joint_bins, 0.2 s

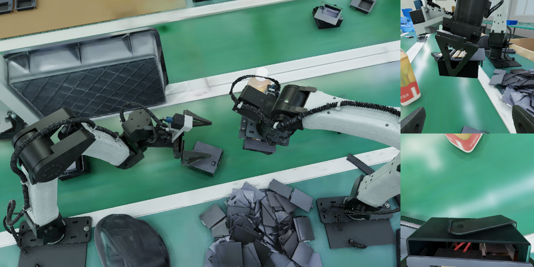R joints 58 92 72 -59 12 70, 203 -167 119, 27 3 -96, -23 -97 -10, 82. L joints -52 118 45 71 44 1, 194 -21 128, -11 -99 -3, -99 11 1, 94. Camera -148 7 884, 43 -1 -90, -7 -100 -2

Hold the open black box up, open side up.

133 133 134 128 128 128 190 127 131 130 128 128 127 255
